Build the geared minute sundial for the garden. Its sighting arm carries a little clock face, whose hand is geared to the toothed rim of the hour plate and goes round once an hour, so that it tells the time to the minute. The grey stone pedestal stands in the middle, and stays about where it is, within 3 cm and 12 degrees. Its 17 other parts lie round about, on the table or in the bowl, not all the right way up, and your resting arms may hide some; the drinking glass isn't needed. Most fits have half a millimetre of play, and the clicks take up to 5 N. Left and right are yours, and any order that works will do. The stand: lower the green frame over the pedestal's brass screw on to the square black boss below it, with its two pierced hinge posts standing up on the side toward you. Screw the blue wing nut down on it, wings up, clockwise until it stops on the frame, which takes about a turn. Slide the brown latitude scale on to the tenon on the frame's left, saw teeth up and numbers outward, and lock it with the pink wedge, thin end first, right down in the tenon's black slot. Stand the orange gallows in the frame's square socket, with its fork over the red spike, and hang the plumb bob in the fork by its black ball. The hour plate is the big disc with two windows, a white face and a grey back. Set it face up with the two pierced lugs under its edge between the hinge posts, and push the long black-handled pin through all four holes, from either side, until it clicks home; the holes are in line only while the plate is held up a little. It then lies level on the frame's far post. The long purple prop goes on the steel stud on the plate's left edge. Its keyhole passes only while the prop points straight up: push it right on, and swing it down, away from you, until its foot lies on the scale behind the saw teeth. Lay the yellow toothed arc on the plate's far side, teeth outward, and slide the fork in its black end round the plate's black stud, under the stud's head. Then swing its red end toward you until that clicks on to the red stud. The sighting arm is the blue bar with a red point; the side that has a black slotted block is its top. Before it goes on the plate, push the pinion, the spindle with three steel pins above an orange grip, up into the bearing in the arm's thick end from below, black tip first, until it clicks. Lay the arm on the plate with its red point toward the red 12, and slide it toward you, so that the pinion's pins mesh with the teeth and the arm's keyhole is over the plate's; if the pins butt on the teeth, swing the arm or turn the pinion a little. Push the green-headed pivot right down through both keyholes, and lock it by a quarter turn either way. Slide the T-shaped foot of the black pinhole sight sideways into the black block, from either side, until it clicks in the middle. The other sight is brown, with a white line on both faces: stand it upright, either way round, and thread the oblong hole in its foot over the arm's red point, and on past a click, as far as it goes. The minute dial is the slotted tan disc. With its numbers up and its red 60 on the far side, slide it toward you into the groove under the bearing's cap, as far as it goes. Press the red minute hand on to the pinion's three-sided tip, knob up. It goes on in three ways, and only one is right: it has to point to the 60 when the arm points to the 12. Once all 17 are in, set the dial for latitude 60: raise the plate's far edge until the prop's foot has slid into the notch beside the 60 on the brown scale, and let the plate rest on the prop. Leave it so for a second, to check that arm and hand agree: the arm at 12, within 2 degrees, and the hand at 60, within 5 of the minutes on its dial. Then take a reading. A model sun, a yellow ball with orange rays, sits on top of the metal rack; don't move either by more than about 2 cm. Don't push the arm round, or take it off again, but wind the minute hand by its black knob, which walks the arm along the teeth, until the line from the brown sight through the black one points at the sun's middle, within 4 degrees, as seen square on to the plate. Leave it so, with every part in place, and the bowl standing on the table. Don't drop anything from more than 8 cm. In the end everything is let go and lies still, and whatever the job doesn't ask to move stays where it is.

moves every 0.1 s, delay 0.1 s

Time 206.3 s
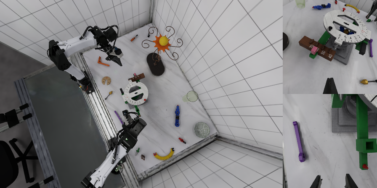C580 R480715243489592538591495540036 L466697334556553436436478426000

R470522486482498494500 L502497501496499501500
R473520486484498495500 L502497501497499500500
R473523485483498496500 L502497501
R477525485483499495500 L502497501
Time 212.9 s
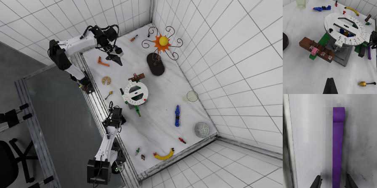C580 R459745239497600504583500556036 L466696335556551435437475426000

R500499504
R501499503
R500500502
R500499502
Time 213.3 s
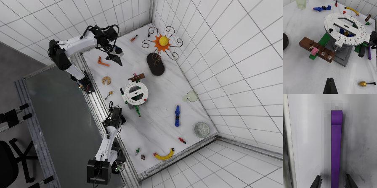C580 R459745240497600505583500556036 L466696335556551435437475426000

R500499501
R500500501500500500464
R500499501500500500464
R500499501500500500487
R500499501500500500491
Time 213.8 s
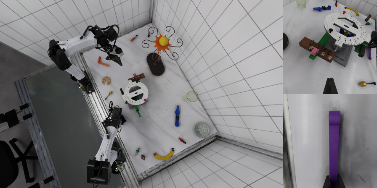C580 R459745240497600505583500556010 L466696335556551435437475426000

R500499501500500500491
R500499501500500500491
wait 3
R501499502
R501499502
R501499502
R501499502
R501499502
R501499502
hold
R500485500 L488499491496499504532
R500470498500502500491 L476497482493498509532
R500469497 L474497480492498509521
R498471505505506501491 L468496475490497512500
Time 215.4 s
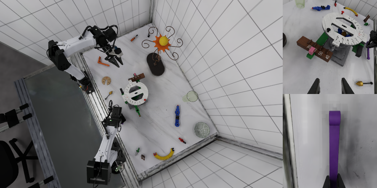C580 R460739243497600507583498556010 L462695332555551434439471426032

R496477512509509502491 L465497473488496514500
R495480517510510503491 L465498474488496514500
R495478525514512502491 L464497471488495514500
R496475531517515502491 L463498469487494514500
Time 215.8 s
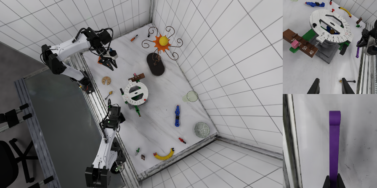C580 R459734246498599514587495548010 L453692325553551432445460427032

R496479528516513501491 L469500473488495513500
R497476533519515501491 L482504473491497510500
R497474537521518501491 L496509472493499508500
R497470543524520501491 L500511478495500506500
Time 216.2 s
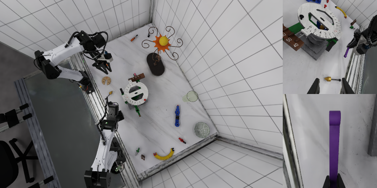C580 R458729253500596527593490536010 L446692317551550430452450428032

R497467547526522501491 L502507488497500503500
R498468549526523502491 L503504498498498502500
R498470550526525502491 L501505499
R499470550526525502491 L500505499
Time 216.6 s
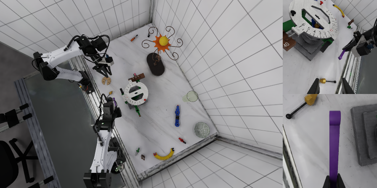C580 R455723264506589544598486515010 L447692314550550430453448429032

R499471549526524502491 L499505498
R500471547526524503491 L499505498
R501469546527524503491 L499505497
R501467546527524503491 L499505497
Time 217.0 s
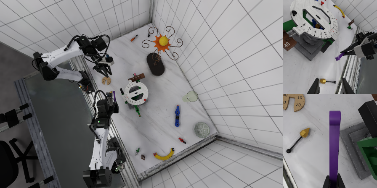C580 R453719276515580558599487493010 L447692314550550430453448429032

R500466546527524502491 L499505497
R500466545527524502491 L498505498
R501466543528524503491 L498505498
R502467541528524503491 L498505498
